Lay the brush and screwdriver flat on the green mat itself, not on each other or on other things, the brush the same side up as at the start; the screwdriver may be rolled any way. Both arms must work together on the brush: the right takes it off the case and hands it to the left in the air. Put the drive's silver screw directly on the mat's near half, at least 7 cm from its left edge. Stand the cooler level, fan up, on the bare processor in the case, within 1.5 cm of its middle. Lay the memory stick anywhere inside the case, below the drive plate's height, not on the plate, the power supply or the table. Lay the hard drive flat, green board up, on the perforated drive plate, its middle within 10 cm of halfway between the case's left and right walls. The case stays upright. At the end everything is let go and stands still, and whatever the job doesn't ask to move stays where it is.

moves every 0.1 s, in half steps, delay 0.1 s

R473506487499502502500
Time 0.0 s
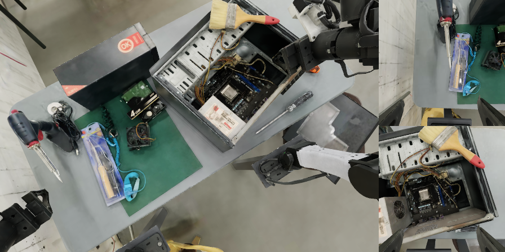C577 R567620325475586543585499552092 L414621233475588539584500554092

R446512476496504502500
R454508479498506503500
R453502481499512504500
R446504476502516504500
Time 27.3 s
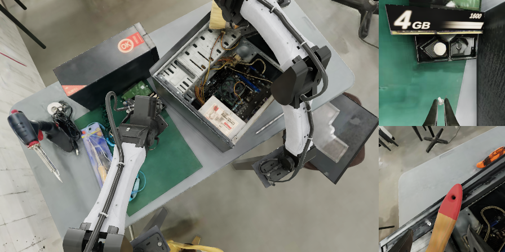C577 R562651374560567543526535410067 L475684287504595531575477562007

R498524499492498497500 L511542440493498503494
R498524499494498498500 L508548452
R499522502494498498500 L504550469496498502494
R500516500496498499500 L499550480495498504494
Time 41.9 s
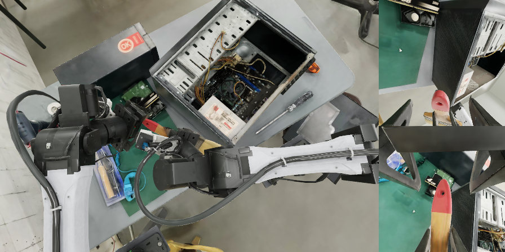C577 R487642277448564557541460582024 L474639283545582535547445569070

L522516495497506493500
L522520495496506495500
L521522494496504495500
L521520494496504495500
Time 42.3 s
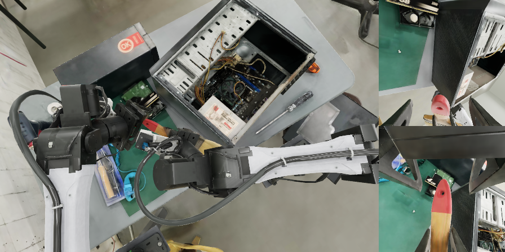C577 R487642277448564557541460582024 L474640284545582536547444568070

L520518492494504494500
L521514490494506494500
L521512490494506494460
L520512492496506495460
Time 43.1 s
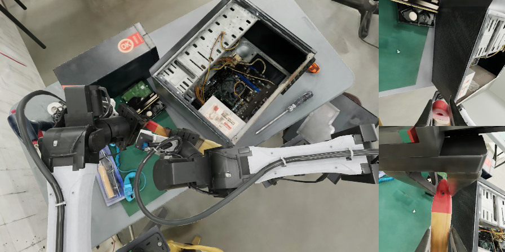C577 R487642277448564557541461582024 L475642284546582535547444568019

L512506493497502498482
R502496501 L511504495
R501496503 L511504495
R501494503 L511504495
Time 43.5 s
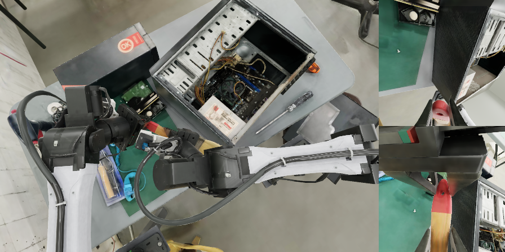C577 R487642276448565556541461583024 L475642284546582535547445569019

R501496503 L509502497
R501494503 L509502497
R501494503 L509502497
R501494503 L509502497
R501494503 L509502497
R501494503 L509502497
R501494503 L509502497
R501496503 L509502497
R501496503 L509502497
R501496503 L509502497
R501496503 L509502497
R501494503 L504502501
R501496503 L499500502
R501496503 L498500503
R501496503 L494498508
R501496503 L491496511
R501496503 L491496511
R501496503 L491498511
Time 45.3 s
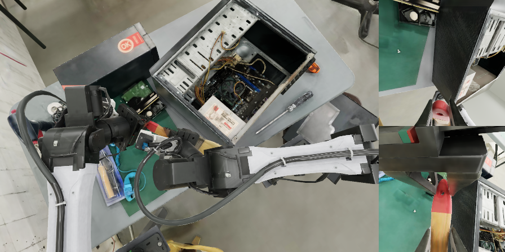C577 R486642277448564557541461582024 L475642284546582534548445568019

L492500509
L492500509
L492500509
L492500509
L493502507
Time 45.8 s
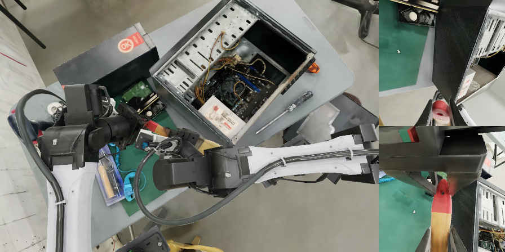C577 R486642277448564557542461582023 L475641285546582534548445568019

L491502506
L494502506
L495502504
L495502504
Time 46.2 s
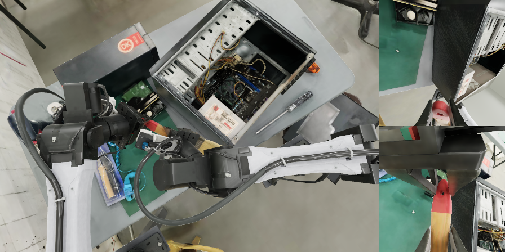C577 R487642277448563558542460582023 L475641285548581533548444567019

L496502502
L496502502
L496502502
L494502501
L494502501
L496502502
L496502502
L496502499
L496502499
L496502499
L496502499
L497502501
hold
L497502501
L497502501499500502522
L497502501499500502522
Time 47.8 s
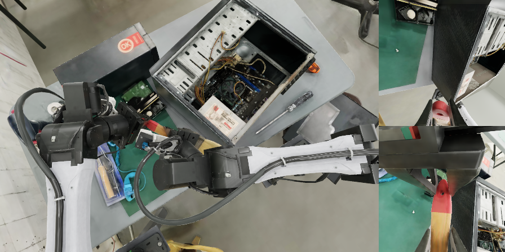C577 R486642277448564557542460582023 L475642285548581533548445568022

L499500502502500501517
R504506501 L500492500
R504508501 L501488498
R504508501 L501488498
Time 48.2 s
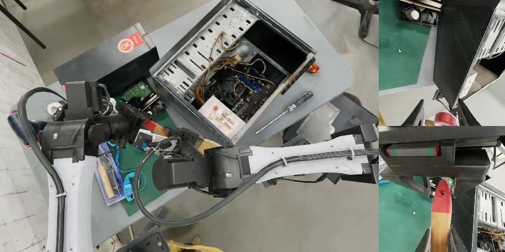C577 R486641277447563557542461582023 L474643285547582531548446570039

R504508501 L507490497
R504508501 L512490493
R504508501 L517492489
R504508501 L517494485
R504508501 L522494486
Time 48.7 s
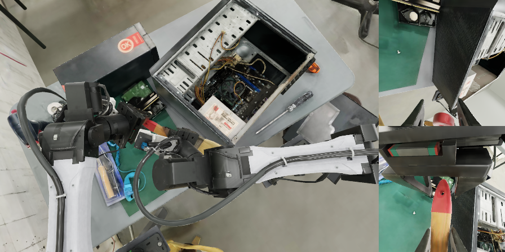C577 R486641277447563557542461582024 L475643285547582533547445569039

R504508501 L519494486
R503504499 L515494488
L509494489500502500461
L509496489500502500461
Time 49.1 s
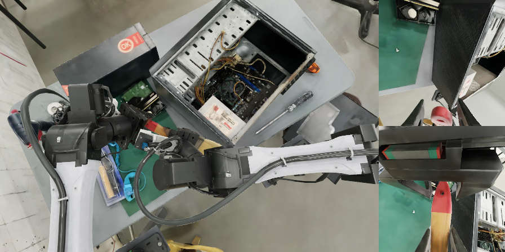C577 R486641277448564557541461582024 L476643285547582533547445569020

L509496489500502500481
L508496491500502500481
L508496491500502500481
L508496491
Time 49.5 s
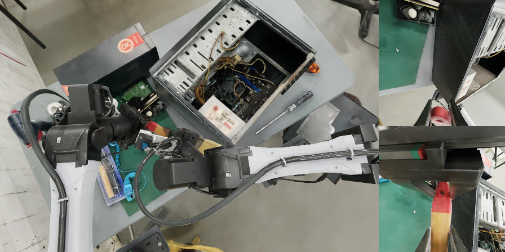C577 R486641276448564556541461582023 L476643284547582533547445569020

L509496494
R502502504 L508498496
R502502504 L509498497
R501502503 L508498496
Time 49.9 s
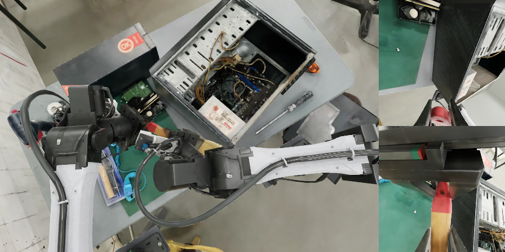C577 R486641276447564556541461583023 L476643284546582533547446569020

L507498497
L507498497
L507498497
L507498497
L507498497
L506498499
L506498499
L506498499
L506498499
L506498499
L506498499
L506498499
L506498499
R499500502500502500525 L504498501
R501500503500502500525 L506498499
R499502502500500500519
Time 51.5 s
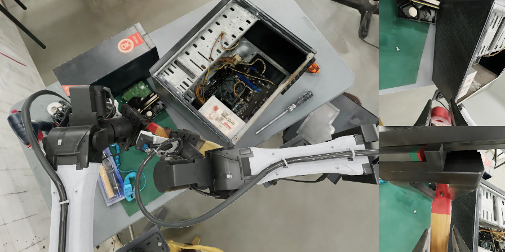C577 R487641276448563558542460581047 L480642283549581531549444567020

R497504498 L479502506501492503490
R498506496 L473504508499490504490
R496504495 L476504508499490504490
R498504496 L476504508499490504490
